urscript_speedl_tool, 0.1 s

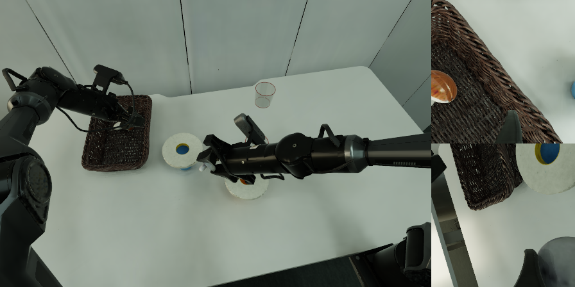R -15 511 293, -71 63 30, 61 77 -19, 46. L -232 511 437, 39 83 40, 84 -14 -53, 75. Camera 711, 0 83 56, 100 0 0

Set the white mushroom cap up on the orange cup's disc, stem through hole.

speedl(in_tool([0.004, 0.096, -0.022, -0.22, 0.27, -0.61]), a=5) # right
rq_move(164) # right
speedl(in_tool([-0.009, -0.073, 0.059, 0.24, -0.36, 0.55]), a=5) # left
rq_move(60) # left
